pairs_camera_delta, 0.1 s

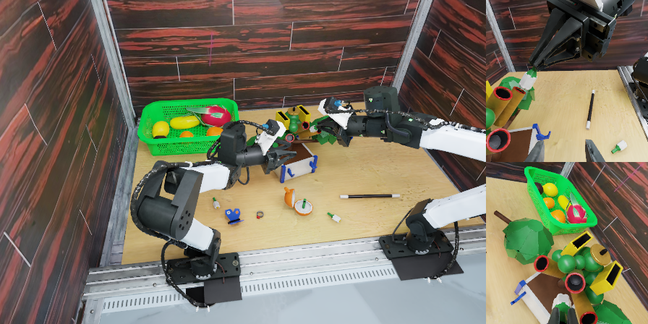R 224 -106 942, -75 -9 66, 38 -87 31, 6. L 132 -34 923, 95 -15 29, 30 72 -62, 36. Camera 835, 0 -73 -68

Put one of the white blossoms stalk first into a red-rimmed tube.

R: position x=-6 y=+2 z=-22 rotation rx=-5.6 ry=-9.6 rz=-2.8 grip=-6 | L: position x=+4 y=-11 z=-18 rotation rx=+5.9 ry=+4.2 rz=-0.6 grip=-1
